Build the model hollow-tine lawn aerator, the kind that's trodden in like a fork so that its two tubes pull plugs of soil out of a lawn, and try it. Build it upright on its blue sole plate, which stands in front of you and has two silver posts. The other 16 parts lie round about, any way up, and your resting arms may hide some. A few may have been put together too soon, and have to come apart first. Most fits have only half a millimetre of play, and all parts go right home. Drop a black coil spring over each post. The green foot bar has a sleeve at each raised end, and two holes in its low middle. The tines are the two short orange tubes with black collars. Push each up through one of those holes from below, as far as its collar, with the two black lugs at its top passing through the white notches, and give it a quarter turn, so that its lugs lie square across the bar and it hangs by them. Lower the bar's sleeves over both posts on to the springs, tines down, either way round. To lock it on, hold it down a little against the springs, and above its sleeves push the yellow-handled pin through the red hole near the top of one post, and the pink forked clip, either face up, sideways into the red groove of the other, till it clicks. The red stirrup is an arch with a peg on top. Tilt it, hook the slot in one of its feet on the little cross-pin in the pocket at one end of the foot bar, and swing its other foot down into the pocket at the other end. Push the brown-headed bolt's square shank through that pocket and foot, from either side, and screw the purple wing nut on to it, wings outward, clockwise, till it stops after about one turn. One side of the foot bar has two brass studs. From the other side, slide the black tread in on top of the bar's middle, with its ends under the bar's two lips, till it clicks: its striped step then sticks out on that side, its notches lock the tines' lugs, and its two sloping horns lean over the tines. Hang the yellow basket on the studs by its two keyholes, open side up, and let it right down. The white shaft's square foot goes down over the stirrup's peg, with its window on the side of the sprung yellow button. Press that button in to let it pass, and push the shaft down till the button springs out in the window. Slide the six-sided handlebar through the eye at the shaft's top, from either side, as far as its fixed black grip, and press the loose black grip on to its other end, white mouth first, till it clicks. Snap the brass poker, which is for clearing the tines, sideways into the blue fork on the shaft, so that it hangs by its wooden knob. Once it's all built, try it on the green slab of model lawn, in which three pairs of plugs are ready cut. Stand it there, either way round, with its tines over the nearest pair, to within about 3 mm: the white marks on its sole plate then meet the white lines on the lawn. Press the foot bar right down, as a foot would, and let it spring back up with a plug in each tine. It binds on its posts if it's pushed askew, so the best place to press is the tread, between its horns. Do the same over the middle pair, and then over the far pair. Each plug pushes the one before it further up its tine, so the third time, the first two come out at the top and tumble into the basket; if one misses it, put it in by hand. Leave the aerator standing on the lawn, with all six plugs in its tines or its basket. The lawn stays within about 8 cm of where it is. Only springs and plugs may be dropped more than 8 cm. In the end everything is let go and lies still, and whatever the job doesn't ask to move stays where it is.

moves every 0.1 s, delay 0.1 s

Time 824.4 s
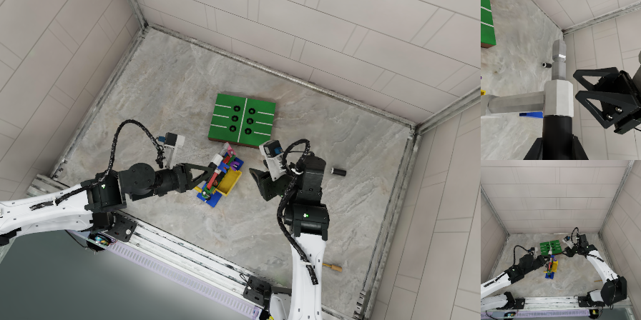C575 R517694298448562559415473454046 L485687293588535532543413476021

R564542525460556510500
R568544523461560509500
R572547516463563507500
R574548511464565506500
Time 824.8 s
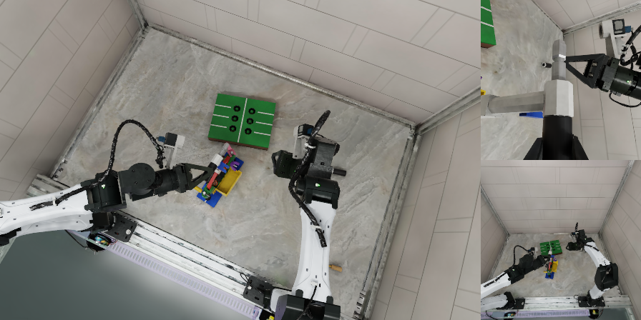C575 R535707307471580553411458515046 L485687293588535532543413476021

R576549504467567503500
R576549499469568500500
R575550491473568497500
R575549487475566494500
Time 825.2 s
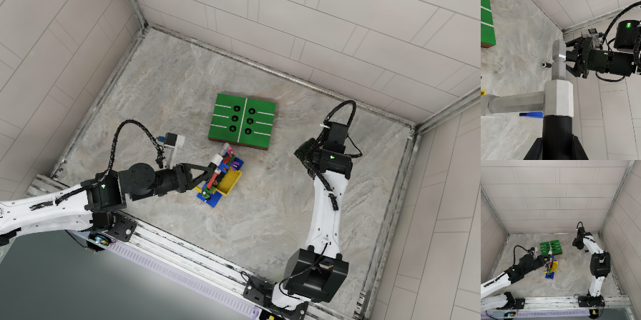C575 R557721312496594535442469576046 L485687293588535531543413476021

R569545483478561491500
R564541481481555490500
R554536479484547489500
R547532478486541489500
